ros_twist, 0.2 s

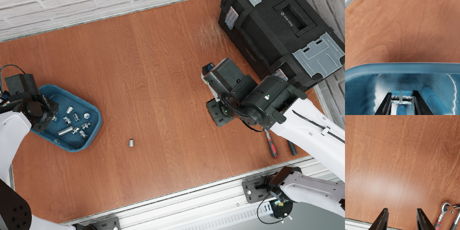R 265 -167 165, 23 6 -97, 26 -97 1, 40. L 414 373 29, 25 28 -93, 73 -68 -1, 25. Camera 153 -1 768, 20 -6 -98, -25 -97 0

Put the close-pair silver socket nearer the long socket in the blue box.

right_twist: {linear: {x: 0.000, y: 0.000, z: 0.000}, angular: {x: 0.00, y: 0.00, z: 0.00}}
right_gripper: {position: 0.041}
left_twist: {linear: {x: 0.000, y: -0.002, z: -0.001}, angular: {x: 0.00, y: 0.00, z: 0.00}}
left_gripper: {position: 0.014}
